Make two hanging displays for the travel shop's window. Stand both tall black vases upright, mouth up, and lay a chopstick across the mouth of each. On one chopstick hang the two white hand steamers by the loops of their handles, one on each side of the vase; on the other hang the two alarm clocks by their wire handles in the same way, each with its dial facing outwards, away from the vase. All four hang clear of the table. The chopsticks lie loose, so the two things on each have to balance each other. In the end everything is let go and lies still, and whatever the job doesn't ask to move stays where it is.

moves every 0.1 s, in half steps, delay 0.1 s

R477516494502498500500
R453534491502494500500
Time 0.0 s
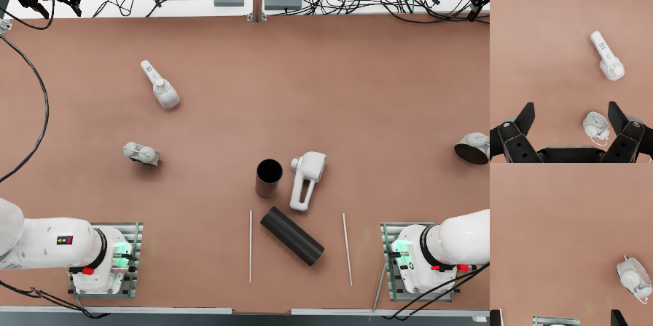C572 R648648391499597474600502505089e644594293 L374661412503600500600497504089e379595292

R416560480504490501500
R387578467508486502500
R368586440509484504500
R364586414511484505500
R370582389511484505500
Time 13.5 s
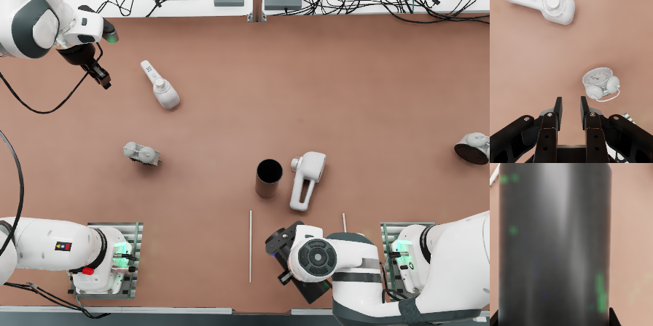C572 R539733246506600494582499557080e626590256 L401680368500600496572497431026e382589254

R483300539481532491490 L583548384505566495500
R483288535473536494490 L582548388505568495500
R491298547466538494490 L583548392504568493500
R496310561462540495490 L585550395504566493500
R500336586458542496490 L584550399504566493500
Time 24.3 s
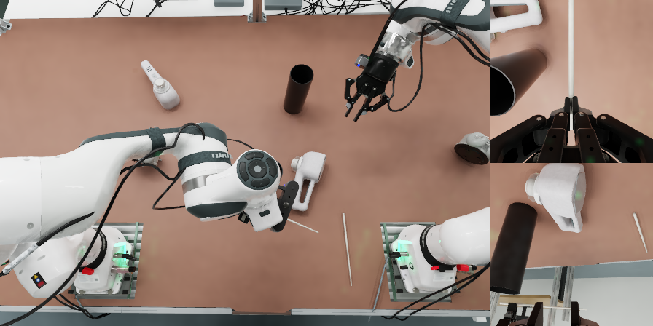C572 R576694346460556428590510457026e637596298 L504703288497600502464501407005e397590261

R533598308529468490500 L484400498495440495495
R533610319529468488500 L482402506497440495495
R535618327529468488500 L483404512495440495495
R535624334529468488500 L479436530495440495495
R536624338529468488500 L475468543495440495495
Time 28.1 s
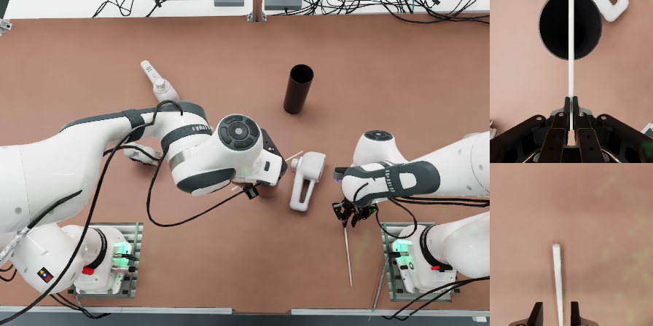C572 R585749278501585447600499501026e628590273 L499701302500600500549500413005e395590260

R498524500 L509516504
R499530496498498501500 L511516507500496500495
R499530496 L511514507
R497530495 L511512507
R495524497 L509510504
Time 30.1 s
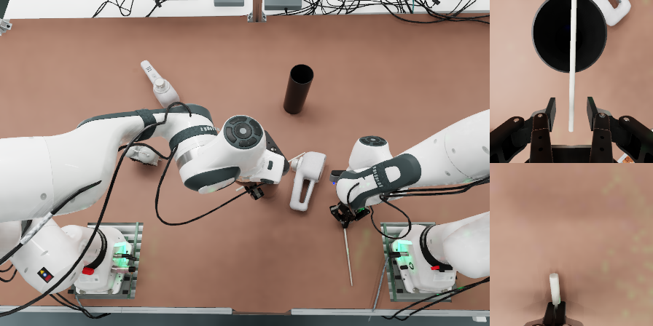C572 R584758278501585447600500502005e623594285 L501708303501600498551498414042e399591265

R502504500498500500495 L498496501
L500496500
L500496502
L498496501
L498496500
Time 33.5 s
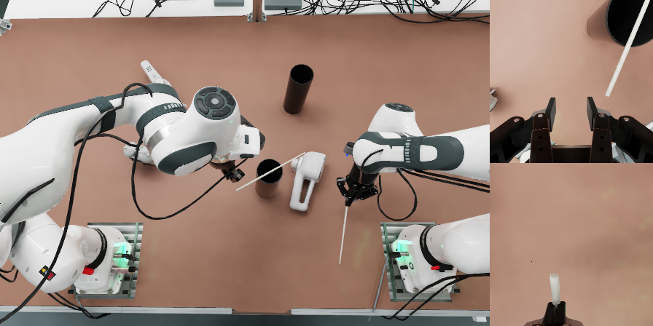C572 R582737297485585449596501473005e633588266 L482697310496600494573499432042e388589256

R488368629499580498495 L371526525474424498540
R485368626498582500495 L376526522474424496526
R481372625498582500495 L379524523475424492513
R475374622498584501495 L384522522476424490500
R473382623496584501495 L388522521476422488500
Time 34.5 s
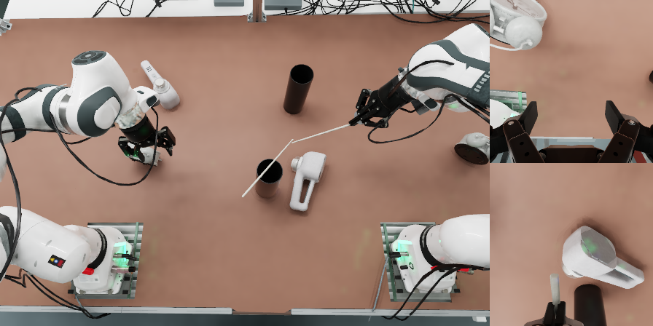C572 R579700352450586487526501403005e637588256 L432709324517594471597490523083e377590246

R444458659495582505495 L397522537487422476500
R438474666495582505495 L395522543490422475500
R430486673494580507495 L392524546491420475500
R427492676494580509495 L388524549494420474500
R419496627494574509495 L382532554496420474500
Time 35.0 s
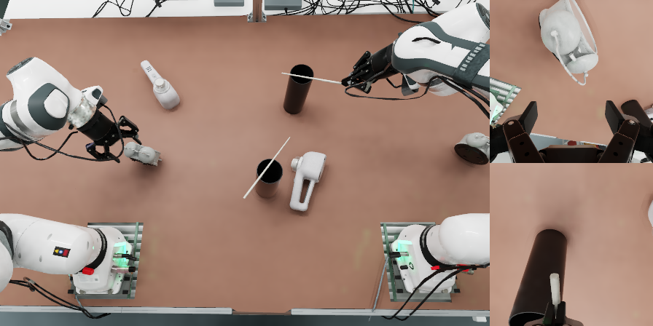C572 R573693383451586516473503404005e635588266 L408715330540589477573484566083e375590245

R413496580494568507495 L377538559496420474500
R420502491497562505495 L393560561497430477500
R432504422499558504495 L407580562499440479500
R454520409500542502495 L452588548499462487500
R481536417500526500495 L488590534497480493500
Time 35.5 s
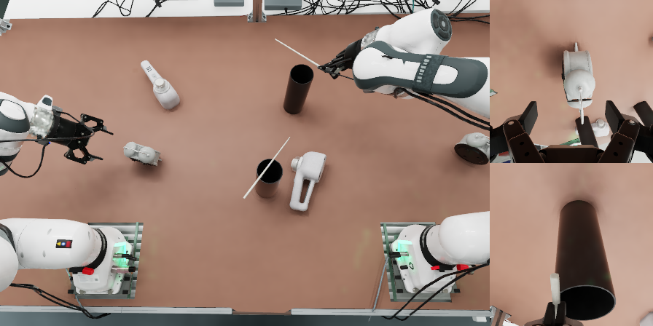C572 R560696393458585533437498423005e632590278 L389721338559581500533477591083e374590249

R505524446502516499495 L502566525497492497500
R511508470502510499495 L505542522
R505494481502508500495 L498522524
R498486483501506502495 L495510528
R496486483500506502495 L495506528
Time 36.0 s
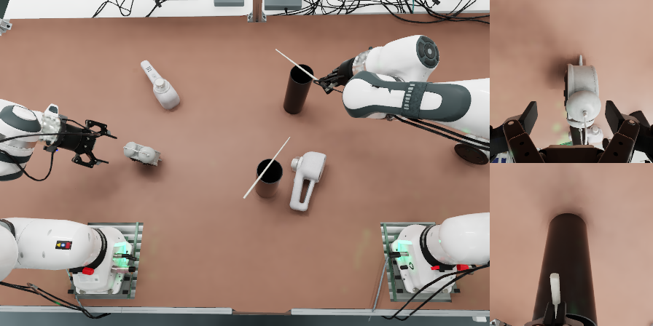C572 R560702386461585536432500427005e631590275 L389730338560580500528479594083e374589260

R496486483500506502495 L495508528
R496486483 L495510521
R498488483 L497512514
R499492485 L498510508
R502496490 L499506504
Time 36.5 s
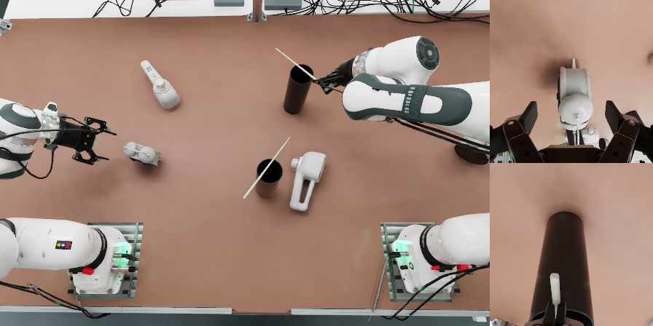C572 R559700385461585536430499428005e631589273 L388730341560580502527477594083e374589263

R503500497
hold
R499502504 L500494498
R499502504 L502494499
R499502504 L502494499
R497502503 L502494499
R497502503 L502494499
R495502503 L502494499
R495502503 L503494497
R495502503 L503494497
R495502503 L503494497
R495502503 L503496497
R495502503 L501496496
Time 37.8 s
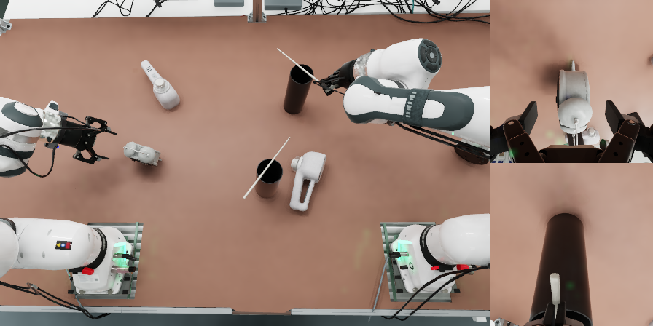C572 R560700384462585537430499429005e631589271 L388731342560580502527478594083e374589265

R497502503 L501498494
R497502503 L501500496
R497500503
R497500503
hold
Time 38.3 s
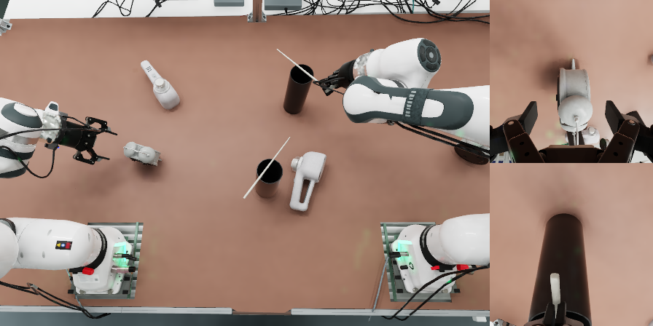C572 R559700384462585537430499429005e631589272 L388731342560580502527477593083e374589264

hold
hold
hold
hold
hold
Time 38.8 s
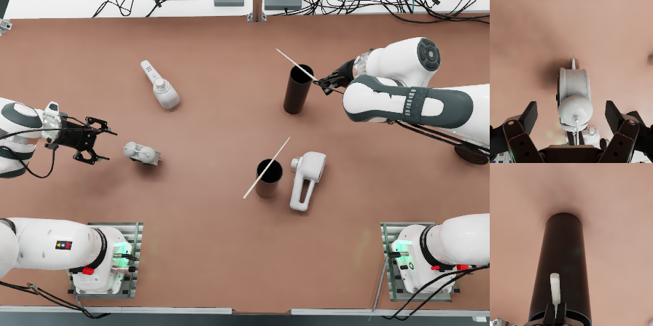C572 R559700384461585536430499429005e631589272 L388731342560580502527477593083e374589264

R502512500 L511514505
R502524500500502498495 L525530506
R502528500 L536546504
R501526502 L539558501
R501520504 L533564498497506503500
R501512504 L523556499497508505500
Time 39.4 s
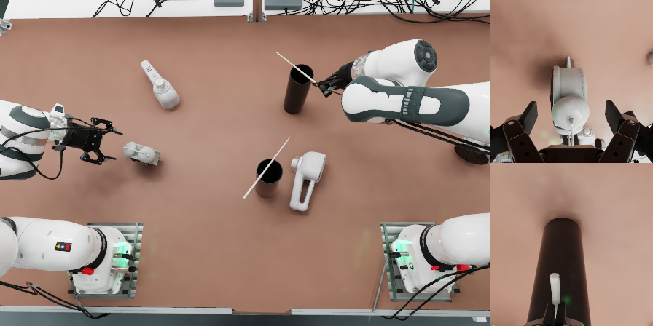C572 R559704384461585535430497429005e631590274 L393733343561579505524475594083e375589266

R500508502507500497495 L516552500497508505500
R500504502507500497495 L516544502497506503500
R500504502507500497495 L515540506500506502500
R500504500 L513538505500506502500
R498504500 L509534504498506501500
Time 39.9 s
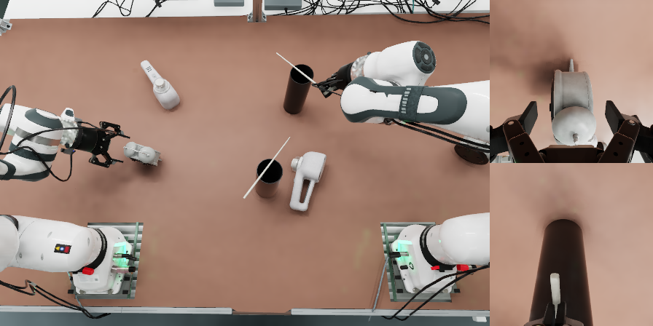C572 R560705384462585535430498429005e631590276 L397739342561579505524476594083e376590272

R498504500 L509532504497506503500
L511532507497506503500
R500504498 L510530509500506502500
R503504497502502499537 L510530509500506502500
R505504495500502498537 L506530508500508502500
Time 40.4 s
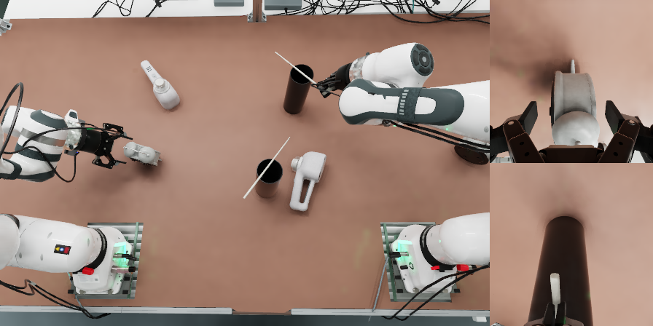C572 R559705385462585537430500428005e631590277 L398741342561579504524476594083e377590274

R505502495500502500537 L504526509497508503500
R505500497498504500526 L504524509497506503500
R502498499498504501513 L504522509498506501500
L503522507498506501500
L503522507498506501500
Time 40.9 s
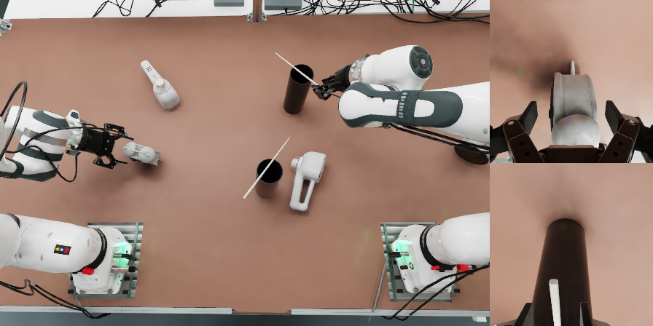C572 R559706384462585537430500429042e631590277 L398742342560580504525476594083e377590276

L503520507
L503516505
L502510500
hold
hold
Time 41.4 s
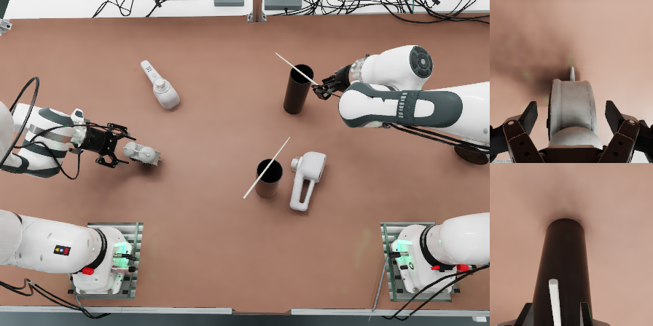C572 R559706384462585537429500429042e631590277 L399745343560580501528478594083e379592281

L500492498
L502492499
L502492499
L500492498
L500492498
L500492498
L500492498
L500492498
L500492498
L500494498
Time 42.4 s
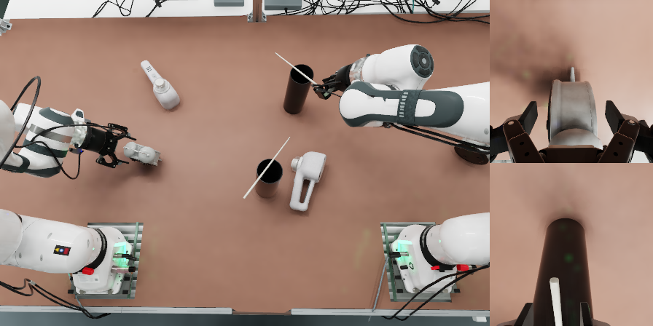C572 R559705384462585537429499430042e631590276 L399745343560580501528478594083e379592282

L499496496
L499498496
L499500496
hold
hold
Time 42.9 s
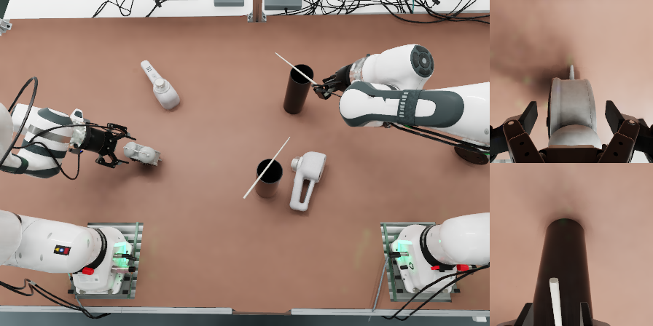C572 R559705384462585537429499430042e631590276 L399744343560580502527477594083e378591280

hold
hold
R500488500 L498500500500500502460
R500476500 L498500500500500502460
R500458502 L498500500500500502460
R500444502 L498500500500500502460
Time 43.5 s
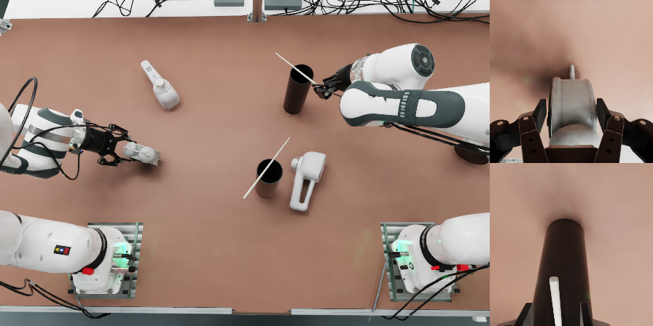C572 R560704384462585537429499429042e631590275 L399744343560580502527477594062e378591280

R514440501502490500500 L498500500500500502460
R529444499501482502500 L498500500500500502460
R548460495501470504500 L498500500500500502460
R558474491503460505500
R567492487503450507500
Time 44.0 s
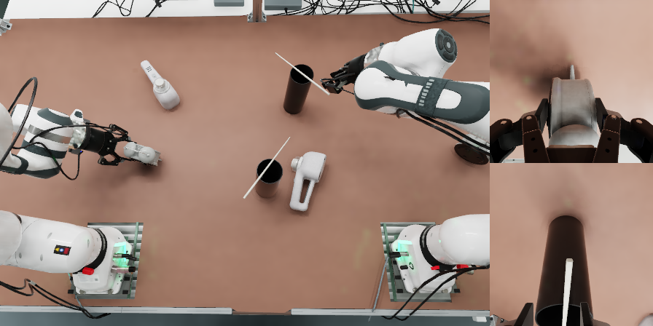C572 R565696383458585532437498423042e633589267 L399744343560580502527477594060e378591280

R574504485503444507500
R583518481501436506500
R589526480500430508500
R591528480500426508540
R593532489498426508540
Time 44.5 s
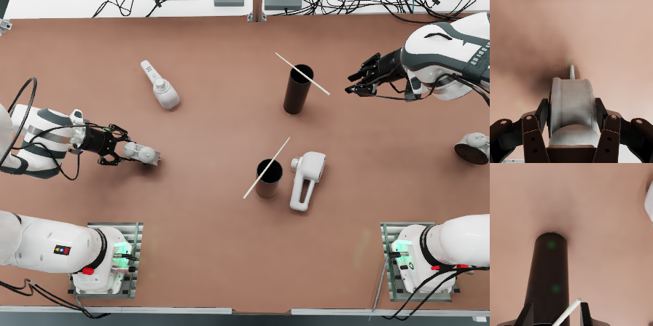C572 R580696378444582512472495404043e638588266 L399744343560580502527477594060e378591280

R597540496497424505540
R598552503495422503529
R599560507492422500516
R601564509492420498500
R601566509490420498500
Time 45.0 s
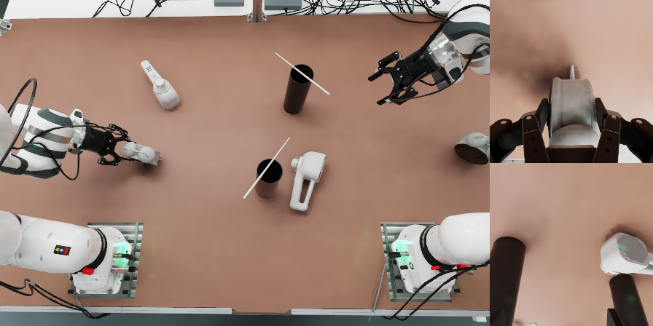C572 R597698372440578483521495402084e642589276 L399744343560580502527478594060e378591280

R602564510490420498500
R605564508488420497500
R607562509489420495500
R607562507489418495500
R609562507489418493500
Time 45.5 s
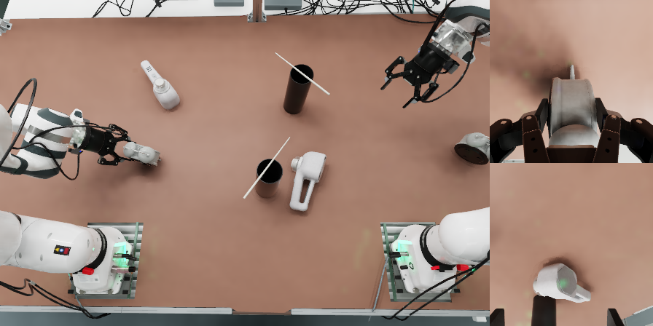C572 R613703369455575452567493426084e645595296 L399744343560580502527478594060e378591280

R609560507489418493500
R609560507490420491500
R608560505490418491500
R606560505490418489500
R604558504490416489500
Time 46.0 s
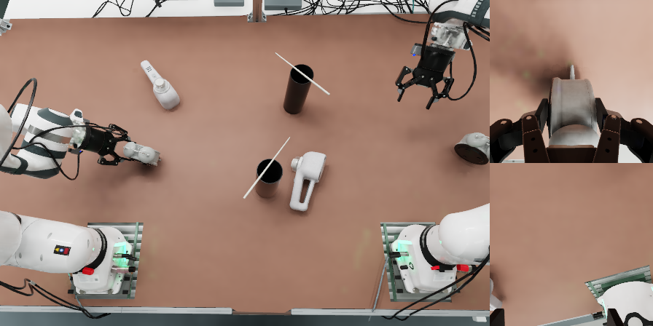C572 R632709366485573433594490468084e645602308 L399744343560580502527478594060e378591280

R604556504491416488500
R604556502491416488500
R607556501493416488500
R610558497493416486500
R611564493495414486500
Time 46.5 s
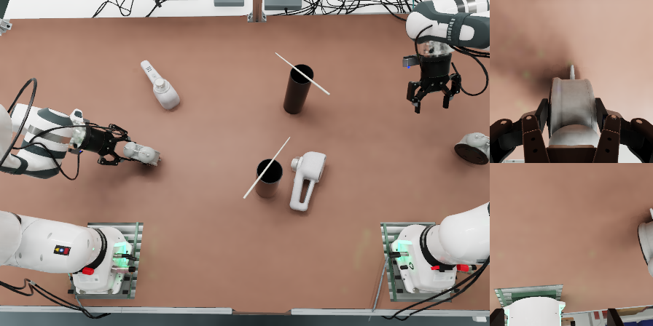C572 R651715364523568431597485518084e643604312 L399744343560580502527478594060e378591280

R612566487497414487500
R613564484498412489500
R611562475500416492500
R608562470501422494500
R588558467503444497500
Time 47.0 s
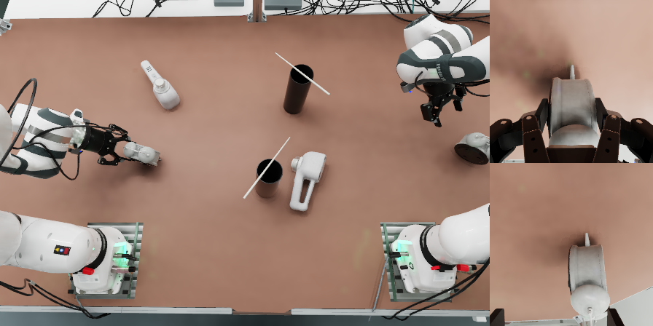C572 R672725361558563448576480562084e642602309 L399744343559580502527478594060e378591280

R571558468502464500500
R545542482501478502500
R527530498501484502500
R512520509503486503500
R506516516503486503500
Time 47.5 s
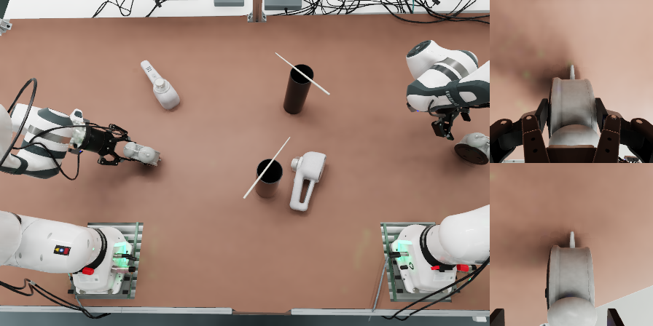C572 R682731355565562456567480571084e643600305 L399744343559580502527478594060e378591280

R506516516503486503500
R507516514504486501500
R504514507502488500500
R503510503502492500500
R502504500
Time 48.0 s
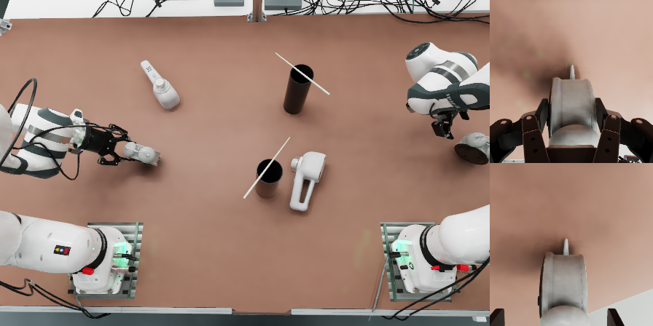C572 R683733357567563461563479575084e643600305 L399744343559580502527478594060e378591280

hold
R500496502
R498496501
hold
hold
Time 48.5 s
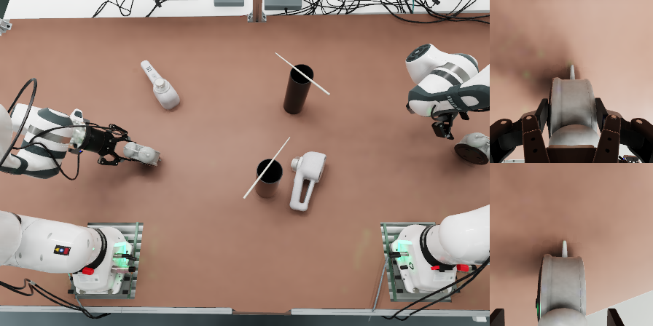C572 R683733357567563462562479575084e644599305 L399744343559580502527478594060e378591280

hold
hold
R512512491
R526524484499502498500
R539536476
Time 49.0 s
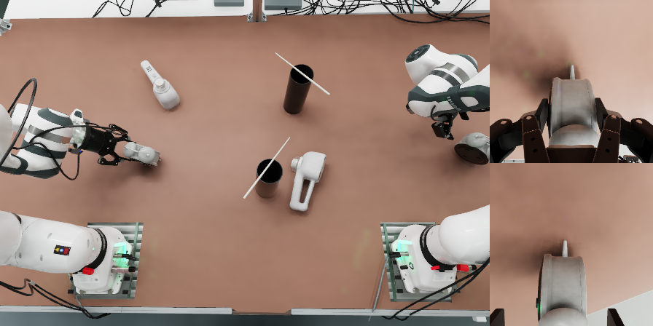C572 R684733356568563462562479576084e643599305 L399744343559580502527478594060e378591280

R540544477
R538546480
R528540488
R523538491
R520534492502506499500
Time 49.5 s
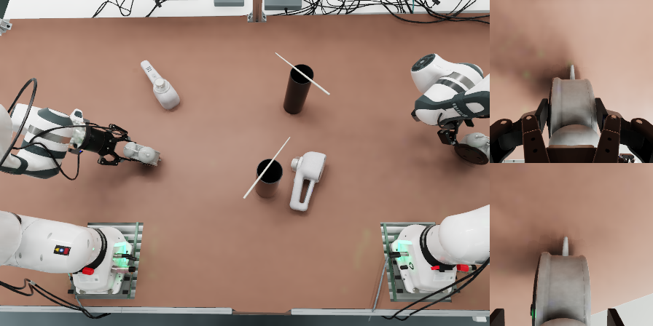C572 R690737352568563462561480577084e645600305 L399744343559580502527478594060e378591280

R520534494504506499500
R520532494504506499500
R517528496502506499500
R517528496
R517528498
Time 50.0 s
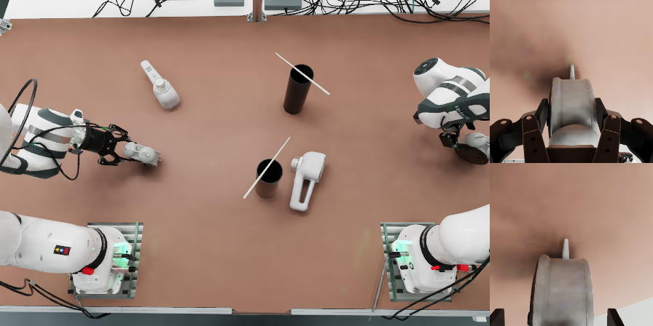C572 R692740350568563462561480576084e646600306 L399744342560580502527478594060e378591280

R515528497
R513528497
R513526499
R510524500
R508522502
